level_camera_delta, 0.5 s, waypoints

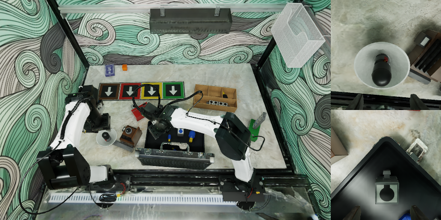R -48 820 381, -19 95 23, 78 1 63, 56. L -301 751 350, 0 100 0, 99 0 12, 53. Camera 888, -1 85 52, 100 2 0

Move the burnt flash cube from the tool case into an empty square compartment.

R496532509503499503501 L499500499498499501501
